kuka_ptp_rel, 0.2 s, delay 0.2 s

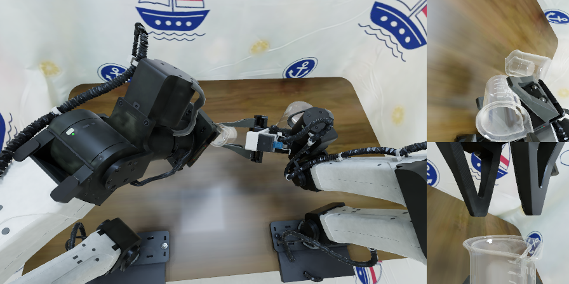R joints 16 80 12 68 -64 -33, 216 -10 181, 17 99 0, 83 -14 55, 41. L joints -43 56 57 -49 8 -80, 189 24 230, 40 -55 -73, 40 -61 68, 40. Camera -7 50 607, 43 -8 -90, -8 -100 5

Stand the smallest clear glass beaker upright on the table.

R: GRIP(0.0)
L: PTP_REL {A1 -0.46, A2 1.94, A3 2.31, A4 -3.20, A5 -0.80, A6 0.17}
L: GRIP(39.7)
